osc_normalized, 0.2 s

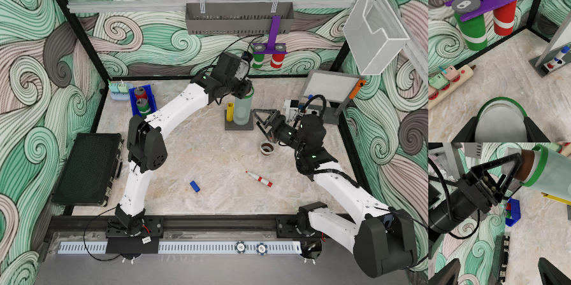R 304 -132 251, 67 73 -13, 14 -30 -94, 83. L 472 -97 243, 62 -53 -58, -64 -76 1, 49. Camera -157 2 876, 51 2 -86, 0 -100 -2

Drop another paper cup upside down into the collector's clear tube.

[0.001, -0.001, 0.002, 0.000, 0.000, 0.000, -0.74, -0.002, 0.002, -0.013, 0.003, 0.004, 0.000, 0.05]
